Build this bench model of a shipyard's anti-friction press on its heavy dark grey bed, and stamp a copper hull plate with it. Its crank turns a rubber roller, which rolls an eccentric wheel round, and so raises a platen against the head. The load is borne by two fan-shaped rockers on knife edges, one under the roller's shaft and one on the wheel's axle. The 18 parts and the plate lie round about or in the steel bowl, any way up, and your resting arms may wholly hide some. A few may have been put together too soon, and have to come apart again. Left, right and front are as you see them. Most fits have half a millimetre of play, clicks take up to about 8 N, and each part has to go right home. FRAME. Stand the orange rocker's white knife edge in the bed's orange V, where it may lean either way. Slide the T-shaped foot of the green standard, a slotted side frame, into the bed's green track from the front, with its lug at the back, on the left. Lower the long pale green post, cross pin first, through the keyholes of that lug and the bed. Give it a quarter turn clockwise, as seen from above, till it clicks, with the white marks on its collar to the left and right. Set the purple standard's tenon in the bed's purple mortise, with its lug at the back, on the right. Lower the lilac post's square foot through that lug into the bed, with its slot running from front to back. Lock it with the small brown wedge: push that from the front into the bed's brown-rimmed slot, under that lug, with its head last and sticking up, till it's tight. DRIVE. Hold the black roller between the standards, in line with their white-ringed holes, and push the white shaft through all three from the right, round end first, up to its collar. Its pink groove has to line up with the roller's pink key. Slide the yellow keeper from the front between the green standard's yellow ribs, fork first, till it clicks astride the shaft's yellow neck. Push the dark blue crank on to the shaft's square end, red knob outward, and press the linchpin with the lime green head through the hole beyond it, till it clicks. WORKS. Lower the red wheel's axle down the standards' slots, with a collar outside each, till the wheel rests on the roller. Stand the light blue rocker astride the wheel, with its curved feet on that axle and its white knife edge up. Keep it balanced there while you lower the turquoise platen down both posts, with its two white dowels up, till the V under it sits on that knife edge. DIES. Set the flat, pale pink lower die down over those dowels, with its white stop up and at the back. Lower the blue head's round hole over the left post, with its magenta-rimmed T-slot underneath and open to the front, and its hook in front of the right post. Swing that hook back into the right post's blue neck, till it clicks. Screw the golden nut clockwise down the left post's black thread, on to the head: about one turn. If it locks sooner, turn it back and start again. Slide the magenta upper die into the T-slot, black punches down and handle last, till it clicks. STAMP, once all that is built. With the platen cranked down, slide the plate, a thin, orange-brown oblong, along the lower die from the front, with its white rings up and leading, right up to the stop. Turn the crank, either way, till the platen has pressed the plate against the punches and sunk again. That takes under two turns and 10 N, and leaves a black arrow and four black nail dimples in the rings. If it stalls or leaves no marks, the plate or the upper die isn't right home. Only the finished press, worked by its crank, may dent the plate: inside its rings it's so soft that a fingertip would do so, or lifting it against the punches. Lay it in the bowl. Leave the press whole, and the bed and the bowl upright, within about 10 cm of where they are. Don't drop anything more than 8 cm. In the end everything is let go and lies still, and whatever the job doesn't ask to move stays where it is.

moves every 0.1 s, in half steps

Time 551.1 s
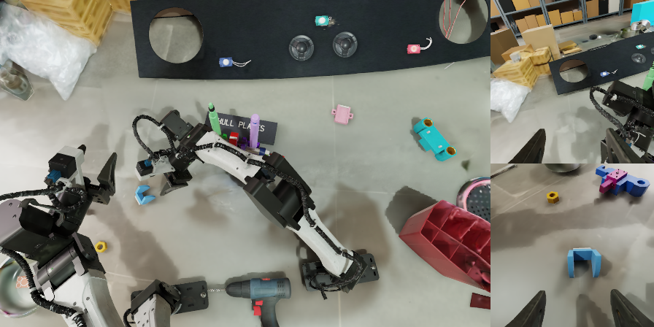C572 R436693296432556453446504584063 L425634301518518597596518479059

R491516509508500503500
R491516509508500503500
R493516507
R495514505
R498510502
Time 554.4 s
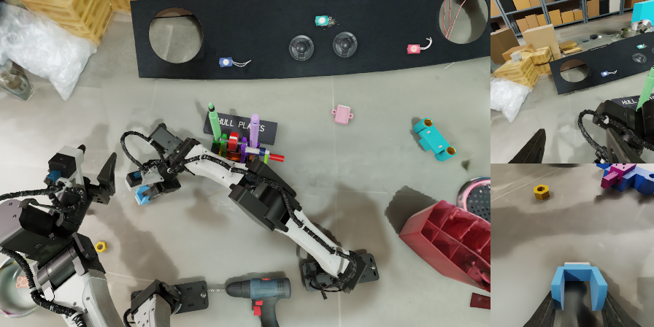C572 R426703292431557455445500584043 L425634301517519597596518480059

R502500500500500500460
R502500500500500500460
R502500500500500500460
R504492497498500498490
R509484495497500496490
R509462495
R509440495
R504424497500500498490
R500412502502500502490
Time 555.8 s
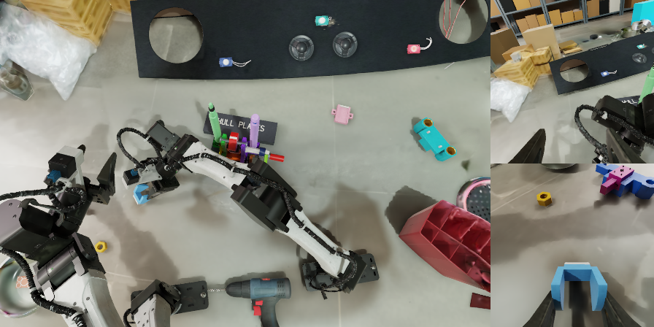C572 R427699292432558454446503584043 L425634301517519597596518480059

R500442500
R498444502505500505490
R498454504505500507490
R498476502
hold
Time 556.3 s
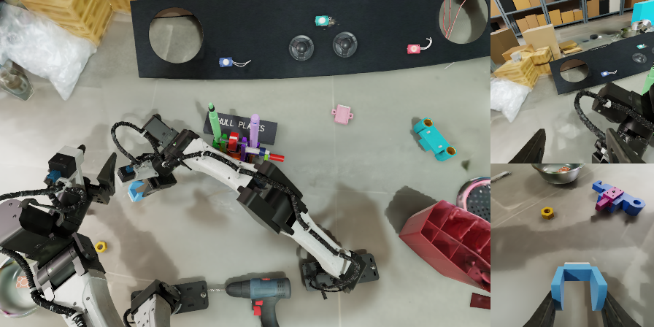C572 R426689292431556455445499584043 L425634301517519597596518480059

R502518500
R502520500
R502520500
R502518500
R502518500
R502518500
R502518500
R502518500
R502518500
R510498499494504499490
R520478498492508503490
R556456489478518499490
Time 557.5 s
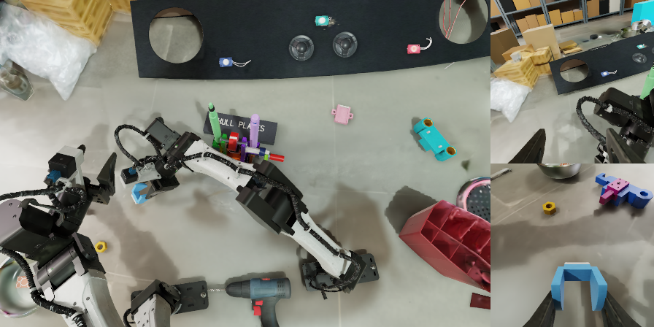C572 R430695290433558454447506585043 L425634301517519597596518480059

R581416480470526500490
R604360487460538501490
R610330493453546504490
R615332496443550501490
R618354492434552496490
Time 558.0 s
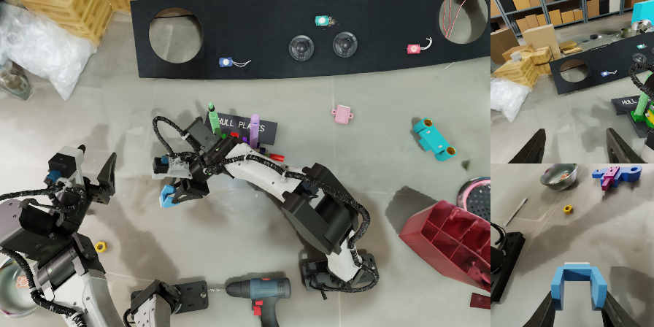C572 R454679286426552457473535590043 L425634301517519597596518480059

R614376494428552493490 L516500500494494483500
R612388493427552491490 L530498500488490466500
R607388497426550493490 L567496498485486442500
R605388499426550495490 L595498499481486423500
R605392499422550495490 L605502499482486413500
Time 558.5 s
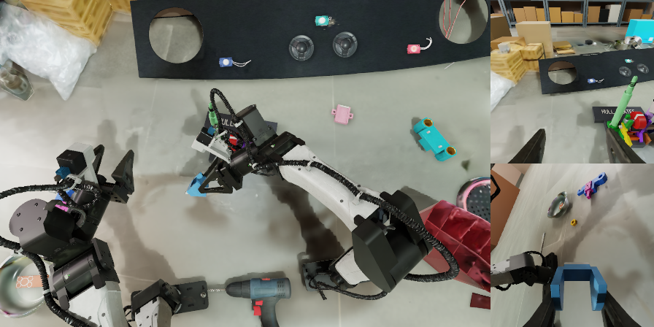C572 R476660289415542467507570571043 L438631300520518596598494481059

R607398499420550496490 L597506500481484409500
R604402503420550498490 L582514504481484407500
R604406505419550500490 L574516507481484407500
R603408515423550505490 L568510508485484409500
R602410521426550509490 L566496508491484410500
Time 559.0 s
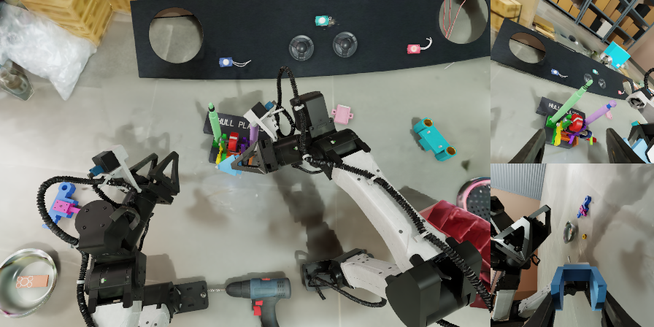C572 R497644297406532486527592529043 L460637299529519594581442487059

R604422543438550515490 L564484508497484411500
R601428561447550518490 L563476510499484409500
R575466566462536517490 L563474512499486407500
R545498562476524517490 L563470512499488405500
R515520538482508514490 L563474516497488405500
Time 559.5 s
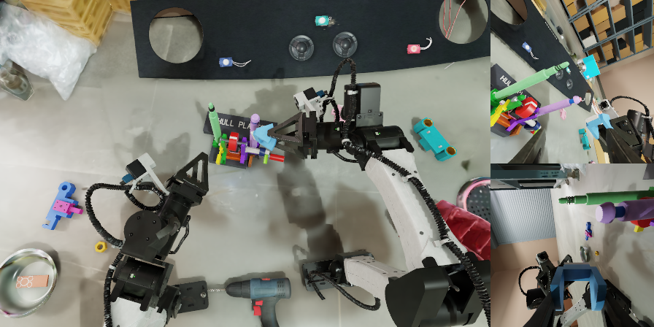C572 R513640310404525507525597493043 L478638298536510593541409494059

R502536520485502510490 L565476516496490403500
R499522506491498507490 L572484517493492406500
R500502500499498506490 L577482513493494406500
R500490498505498507490 L577488515492496420500
R500486498505498507490 L573486515494498431500
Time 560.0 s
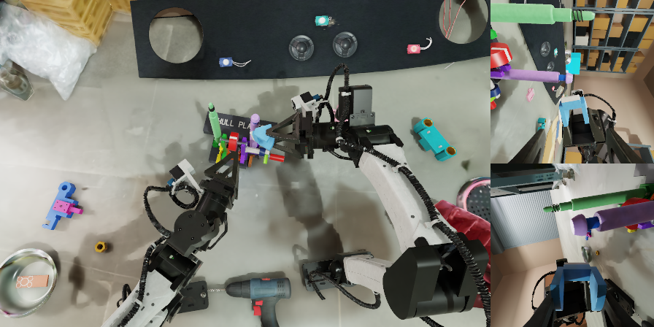C572 R513645312403525506524596486043 L497645300541507591496401509059

R500488498505498507490 L558490517496498453500
R500488496503498506490 L549492514497498471500
R500490496503498504490 L527478511502498482500
R502492496 L515466510508496485500
R502494496 L509458511510496487500
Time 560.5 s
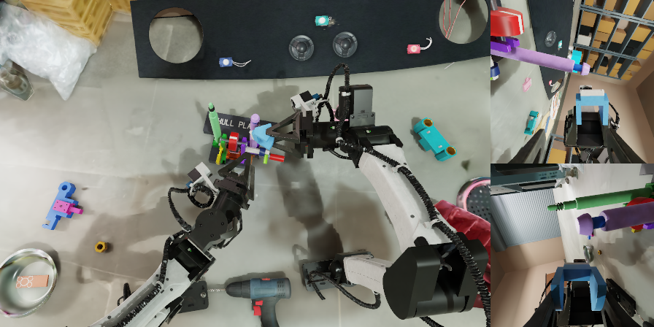C572 R513644312403522506522597487043 L503650301541508591484403516059

R502496498 L509458509511498489500
R500496498 L509462509509498491500
R500496498 L511462509509498493500
R500496498 L509468507509498495500
R500496498 L506480503506500497500
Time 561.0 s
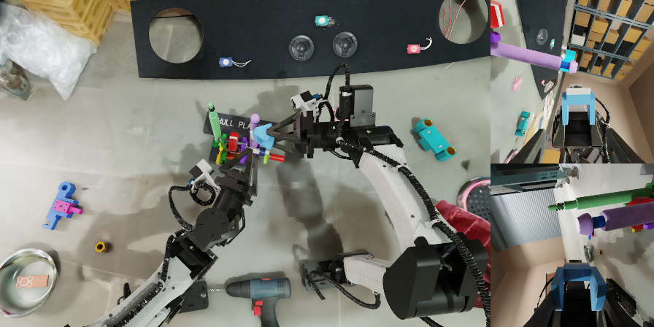C572 R513644312403522506521597487043 L504645302541503591480403512059

R500496498 L500494500
hold
hold
L500504500
L500506500
L500504500
L500504500
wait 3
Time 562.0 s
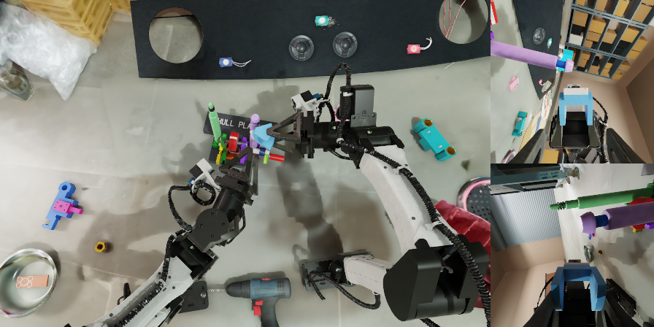C572 R513643312403522506521597488043 L504644302541502591479403511059

hold
L506500517
L512498536500498500500
L517494542
L515484540
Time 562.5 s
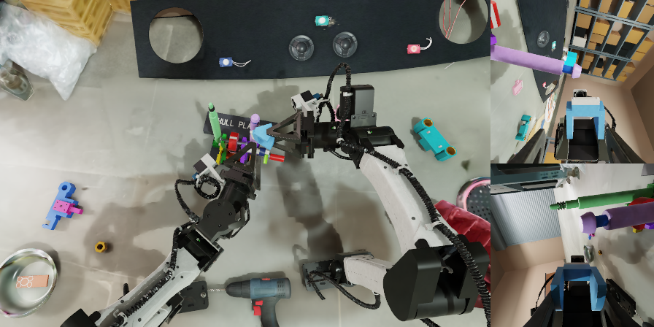C572 R513643312403522506521597488043 L506647307539505592482403513059

L514478532505500495500
L514480530505502495500
L515484528504502497500
L513490528
L512488520
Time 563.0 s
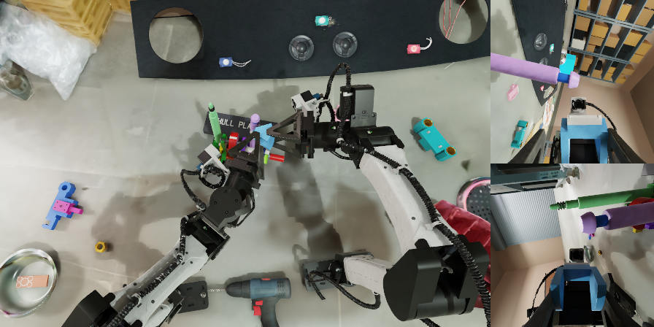C572 R513643312403522506521597488043 L508647313538505593481403513059

L509486511502504496500
L505486505502504496500
L506488503502504496500
L504490502
L504490500
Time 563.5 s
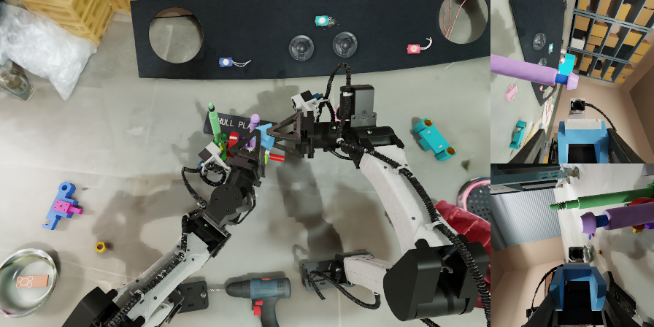C572 R513643312403522506521597488043 L508646313538504592481403512059

L504490500
L504492500
L502494500
L500496500
hold
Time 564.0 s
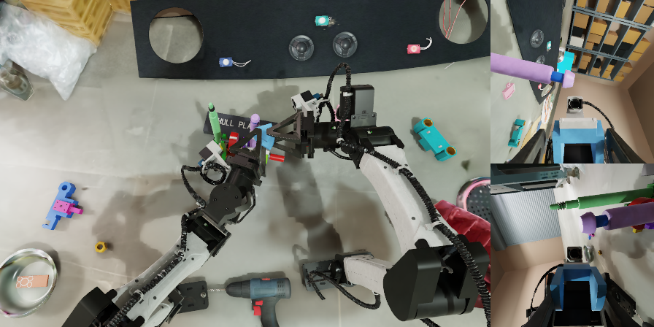C572 R513643312403522506521597488043 L509645313539503592480403512059

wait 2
L500498500
L502496500
L502498500500500498460
L500498500500500500460
L500500500500500500460
L500500500500500500460
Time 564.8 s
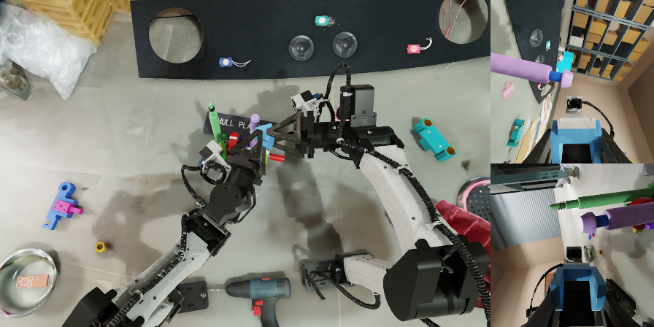C572 R513643312403522506521597488043 L509645314539503592480403511044

L500500500500500500460
hold
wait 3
R500502500500500500515
R500500500500500500515
R500500500500500500514
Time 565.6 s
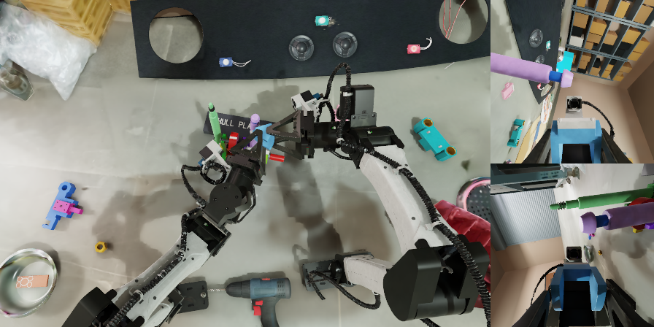C572 R513643312403522506521597488056 L509645314539503592480403511044

hold
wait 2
R518502482496498500500
R535504464492494501500
R554490468492494501500
R561474477496494503500
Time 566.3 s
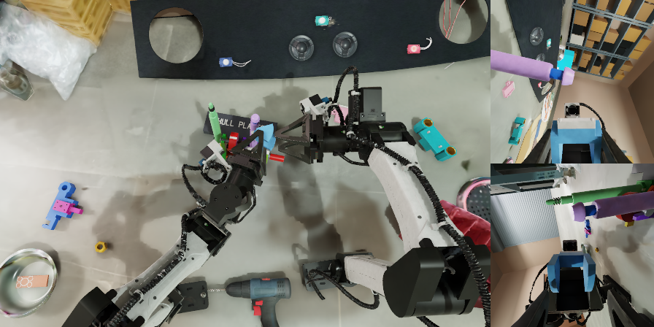C572 R519643310403525506524596488057 L510645313541503591480403512044

R551478498497496506500 L496500502
R537488507497498508500 L496500502
R516492500497498510500
R504492500497498510500
R498490500497500510500
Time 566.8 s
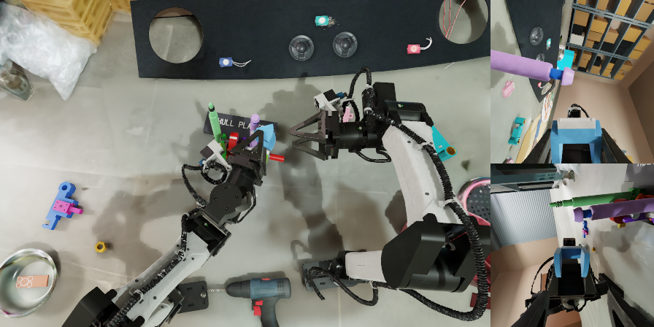C572 R526642311404526506525596490057 L510645313541503591480403512044

R498490502495500509500
R498490504495500509500
R498490504495500509500
R500492504495500507500
R500496504495500505500
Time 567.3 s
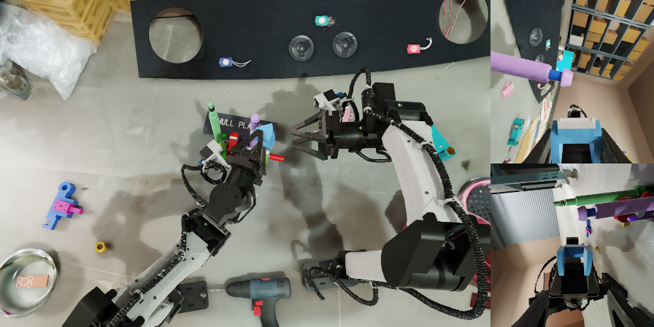C572 R525641311403523506522597489057 L509644313540502592480403511044

R500498504
hold
hold
hold
hold
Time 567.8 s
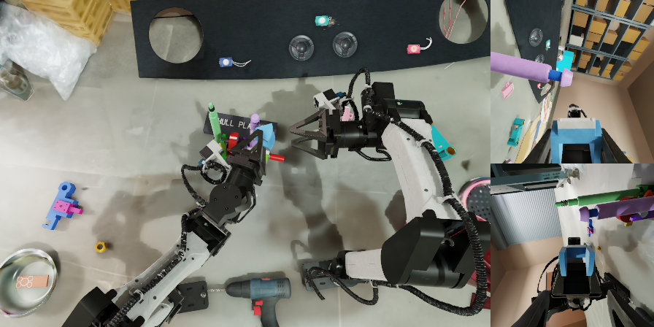C572 R525640311403522505521597488057 L509644314540502592480403511044

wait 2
R504480497502500498500 L495514493495506524490
R509460493504500497500 L488526484492512549490
R554450503521514491500 L467528474495520574490
R596454510534528486500 L454516462499528589490
R633486514543538479500 L449512457503536593490
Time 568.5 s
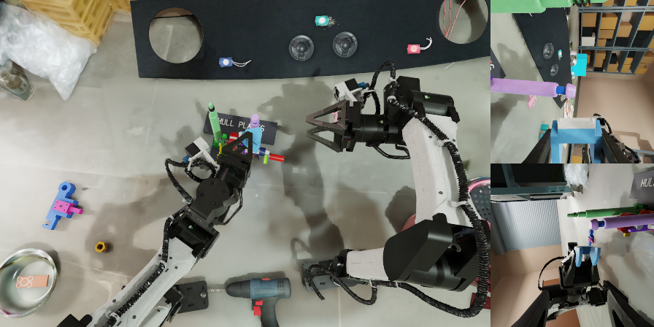C572 R536633315404522519521598495057 L501645312540514591509401512044

R646506510552540470500 L453520456502540597490
R643528503555536460500 L459532455500546597490
R641544501554532454500 L461538453501550595490
R637562499549526448500 L462536451501556591490
R639572503549520442500 L462530449503562589490
